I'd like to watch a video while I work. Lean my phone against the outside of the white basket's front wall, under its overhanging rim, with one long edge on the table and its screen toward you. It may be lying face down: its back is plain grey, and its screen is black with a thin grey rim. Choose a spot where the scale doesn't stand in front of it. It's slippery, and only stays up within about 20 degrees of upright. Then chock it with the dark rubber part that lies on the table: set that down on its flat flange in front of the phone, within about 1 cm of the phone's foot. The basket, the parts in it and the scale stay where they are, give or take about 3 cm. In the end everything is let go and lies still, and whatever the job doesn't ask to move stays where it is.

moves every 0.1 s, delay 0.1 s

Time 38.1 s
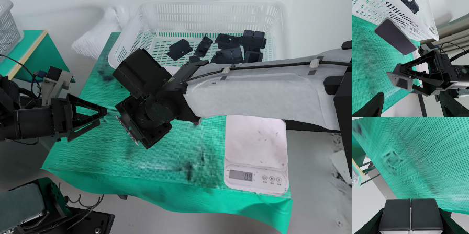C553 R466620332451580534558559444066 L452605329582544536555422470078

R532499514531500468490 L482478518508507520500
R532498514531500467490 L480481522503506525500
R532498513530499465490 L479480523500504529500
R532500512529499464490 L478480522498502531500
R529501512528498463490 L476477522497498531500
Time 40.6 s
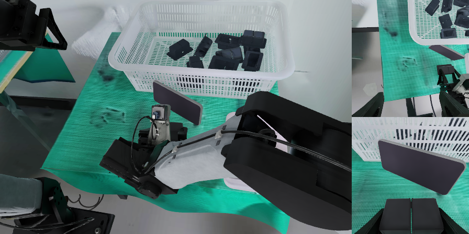C553 R484635337518540590598497482066 L432574350519589540596490476078

hold
hold
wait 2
R501501502
R502503503
R506506506499501499490
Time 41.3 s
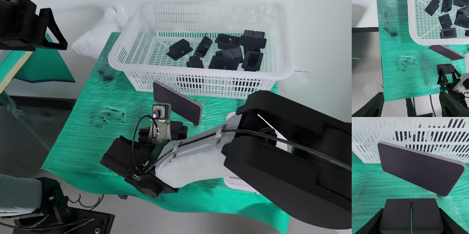C553 R484634338518539590598499481066 L433574350519589540596490476078

R509510508
R510510509
R511509509
R510508508497499498490
R508506507497499498490
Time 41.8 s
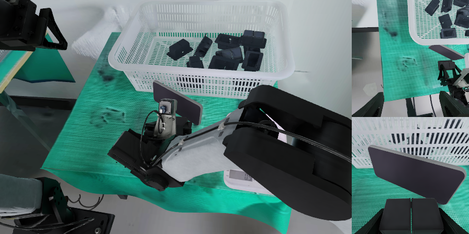C553 R488636343520538590598499478066 L433574350519589540596490476078

R507505507497498499490
R506504508497498499490
R507504509497498499490
R506502510497498500490
R506501510497497500490
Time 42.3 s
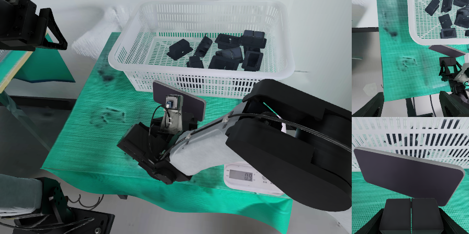C553 R492637347522538590597498477066 L433574350519589540596490476078

R505501510497497500490
R505500510497497500490
R504499511497497500490
R503499511497497500490
R502498511498497501490
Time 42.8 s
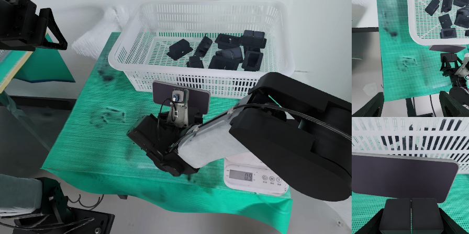C553 R495637352522539590597497477066 L433574350519589540596490476078

R501499510498497501490
R501500509498497501490
R500500508497497500490
R500501507497497500490
R499501506497497501490
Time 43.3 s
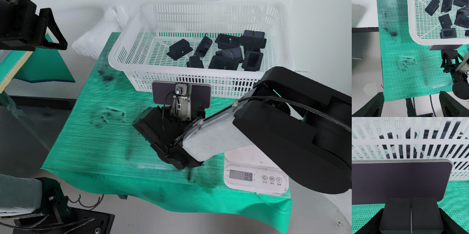C553 R497637356522539590597497478066 L433574350519589540596490476078

R498501504498497501490
R496501502498497501490
R496502501498497501490
R496504499498498501490
R496506498498498502490
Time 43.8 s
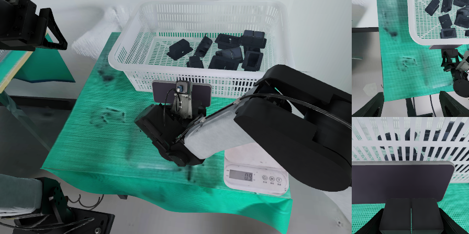C553 R497637357521539590598496478066 L433574350519589541596490476078

R496507497
R496507497
R497507497
R497507497
R497507497
R497507497
R497507497
R497506497
R497503497
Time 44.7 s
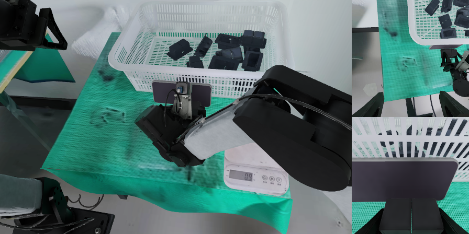C553 R497638357520540589598497479066 L433574350519589541596490476078

R498502498
R498502498
R499502499
hold
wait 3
R499501499500499499526
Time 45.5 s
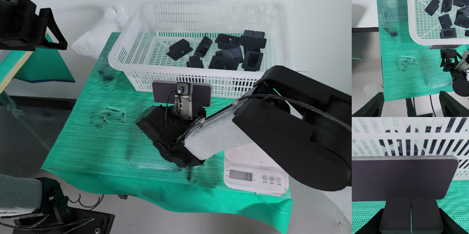C553 R497638357520540589598498479066 L433574350519589541596490476078

R499501500500499499526
R500500500500500499516
R501497501
R500496501
R500496501
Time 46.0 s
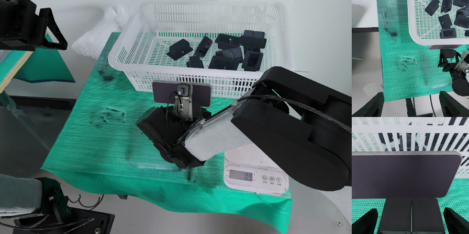C553 R496640356519541589598498480090 L433574350519589541596490476078

R500494498
R499492495
R498486488
R495479482
R493470477503501503500
R492463474503500504500
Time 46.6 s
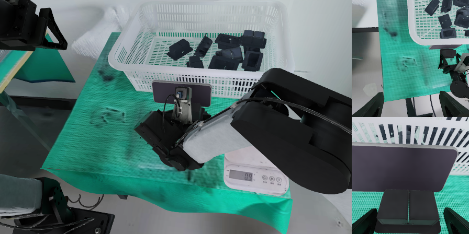C553 R497640351521543588598491481090 L433574350519589541596490476078

R491455474504501506500
R492449475506503507500
R493451481507503509500
R494455487508503510500
R496464494507503509500
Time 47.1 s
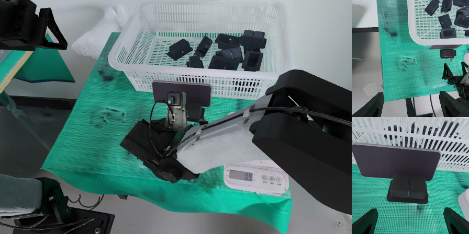C553 R494631341520544588598490482090 L433574350519589541596490476078

R499471498506503507500
R499477499505503506500
R499477500504502505500
R498477500505502505500
R497476500505502506500
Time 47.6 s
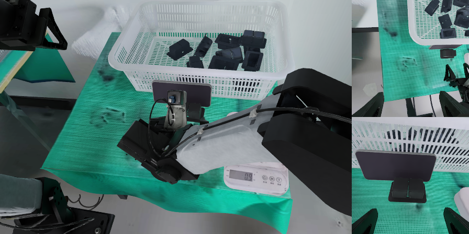C553 R494629341521543588598492481090 L433574350519589541596490476078

R497479500504502505500
R497486500503501504500
R497492501
R497496502
R497497502
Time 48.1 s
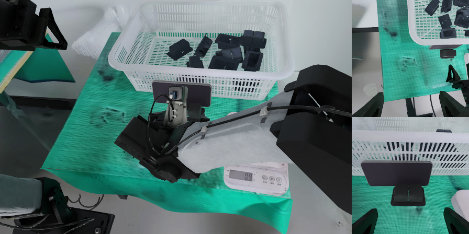C553 R494625340521541589598496479090 L433574350519589541596490476078

R497497501
R498498501
R498498501
hold
hold
